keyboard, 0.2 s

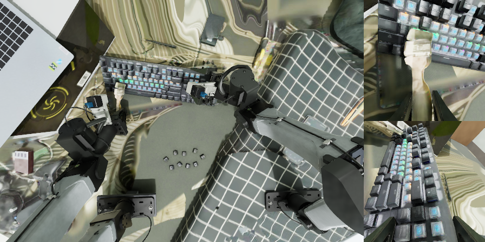R 41 522 128, -82 40 41, 21 -45 87, 75. L -211 535 22, 17 71 68, 97 -23 0, 26. Camera 605, 1 100 -3, 100 -1 0

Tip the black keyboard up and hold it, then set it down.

R> x13 L> d2 f6 s3 x26
